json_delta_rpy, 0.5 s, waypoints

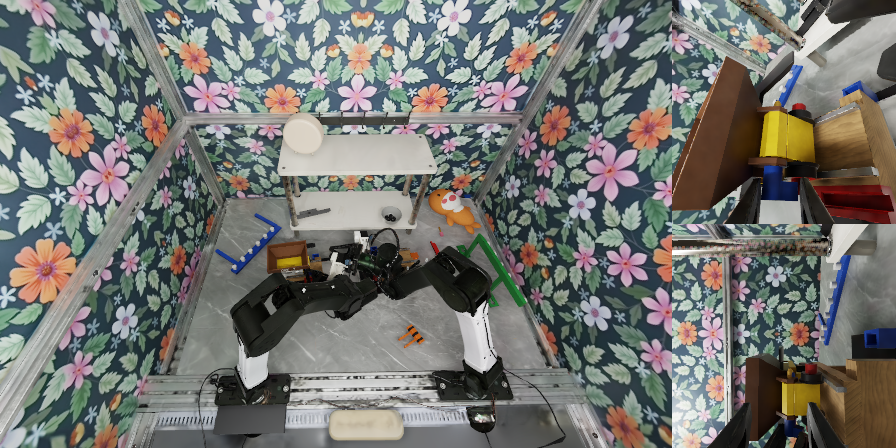R 370 80 144, 36 93 0, 0 0 -100, 39. L 300 151 134, 77 57 -31, 12 -59 -80, 29. Camera -125 84 908, 63 -1 -78, -2 -100 0

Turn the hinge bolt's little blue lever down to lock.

{"right": {"position": {"x": 0.0, "y": 0.0, "z": -1.5}, "rotation": {"roll": 0.3, "pitch": -0.6, "yaw": 0.1}, "grip": 0.42}, "left": {"position": {"x": -19.6, "y": 3.2, "z": 2.1}, "rotation": {"roll": 2.6, "pitch": 1.4, "yaw": -0.1}}}
